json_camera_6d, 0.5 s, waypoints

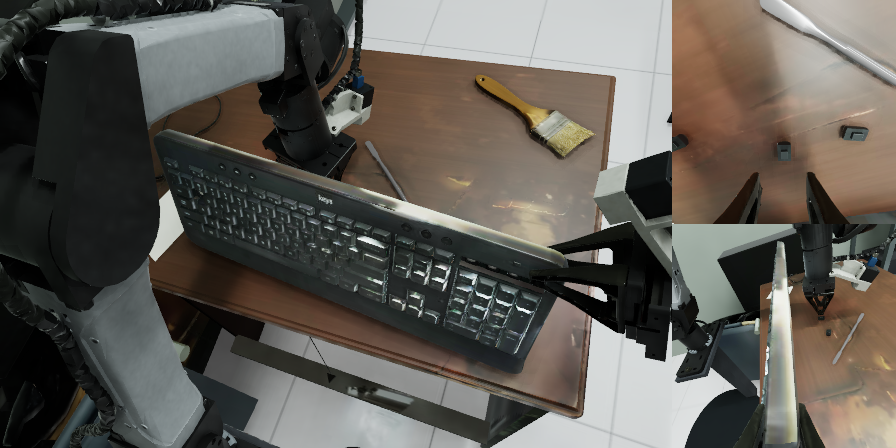R 182 38 405, -81 -9 58, 47 -70 54, 23. L -18 -57 638, 17 46 87, 78 48 -41, 34. Camera 570, -17 -46 -87
{"right": {"position": [0.182, 0.038, 0.405], "rotation": [-0.361, -0.711, -0.604, 0.466, -0.698, 0.543], "gripper": 0.023}, "left": {"position": [-0.018, -0.057, 0.638], "rotation": [0.607, -0.745, 0.277, 0.776, 0.479, -0.411], "gripper": 0.034}}

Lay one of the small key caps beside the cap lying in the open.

{"right": {"position": [0.182, 0.038, 0.405], "rotation": [-0.360, -0.710, -0.605, 0.465, -0.699, 0.543], "gripper": 0.012}, "left": {"position": [-0.015, -0.048, 0.654], "rotation": [0.600, -0.751, 0.274, 0.779, 0.472, -0.413], "gripper": 0.034}}
